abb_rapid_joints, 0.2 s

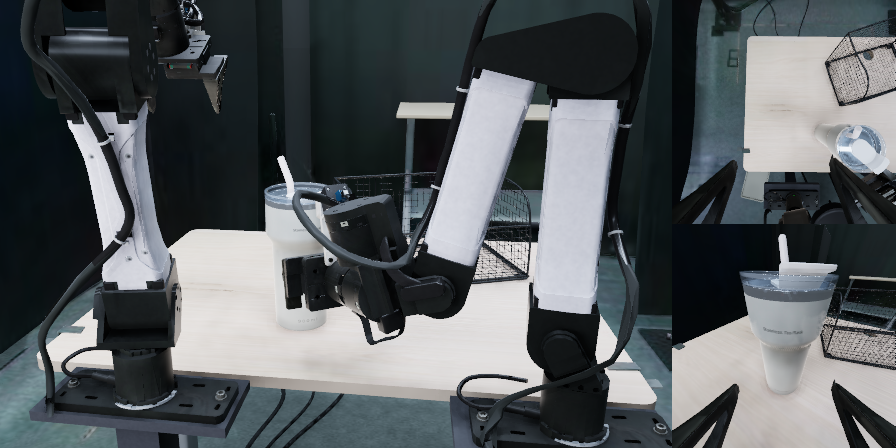R joints 80 91 14 59 50 13, 180 57 115, 86 48 -20, 49 -87 2, 92. L joints 12 77 99 -85 6 10, 272 270 325, 48 0 -87, 1 -100 0, 92. Camera -546 -61 400, 95 13 -29, 13 -99 0
T_ROB_R: MoveAbsJ [80.1,90.7,14.0,58.7,50.3,12.6], vmax, fine, tool0;
T_ROB_R: g_MoveTo 91.8;
T_ROB_L: MoveAbsJ [12.1,76.6,99.1,-84.6,6.3,10.2], vmax, fine, tool0;
T_ROB_L: g_MoveTo 91.8;

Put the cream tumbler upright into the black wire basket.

T_ROB_R: MoveAbsJ [79.6,91.2,15.4,59.5,50.1,11.6], vmax, fine, tool0;
